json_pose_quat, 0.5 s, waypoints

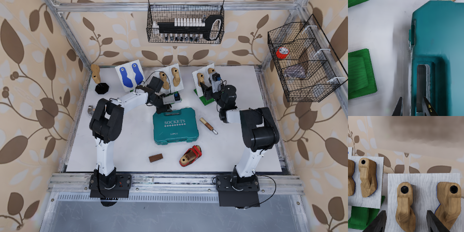R 488 -170 174, 87 48 -12, 49 -87 0, 52. L 388 23 62, 9 -53 -84, -99 -15 -1, 24. Camera -122 -27 947, 47 3 -88, 1 -100 -2
{"right": {"position": [0.488, -0.170, 0.174], "rotation": [0.166, -0.725, -0.189, -0.641], "gripper": 0.052}, "left": {"position": [0.388, 0.023, 0.062], "rotation": [0.181, 0.726, -0.627, 0.216], "gripper": 0.024}}

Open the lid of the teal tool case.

{"right": {"gripper": 0.053}, "left": {"position": [0.387, 0.016, 0.065], "rotation": [0.198, 0.714, -0.633, 0.226]}}
